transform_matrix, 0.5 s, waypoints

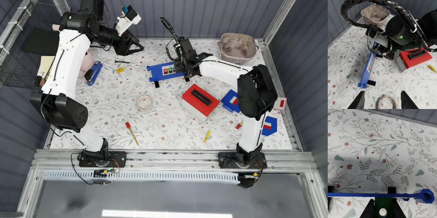R 446 -50 130, 71 10 -70, 21 -98 7, 20. L 347 131 338, 30 -76 -58, -90 -42 9, 44. Camera -196 23 840, 47 2 -88, 1 -100 -1
right matrix: 0.677 0.206 0.706 0.446 0.197 -0.976 0.095 -0.050 0.709 0.075 -0.702 0.130; gripper: 0.020
left matrix: 0.310 -0.902 0.300 0.347 -0.495 -0.422 -0.760 0.131 0.812 0.087 -0.577 0.338; gripper: 0.044

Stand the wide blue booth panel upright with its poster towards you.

right matrix: 0.637 -0.017 0.770 0.460 -0.014 -1.000 -0.011 -0.064 0.770 -0.004 -0.638 0.146; gripper: 0.000
left matrix: 0.365 -0.888 0.279 0.342 -0.499 -0.439 -0.747 0.135 0.786 0.134 -0.604 0.328
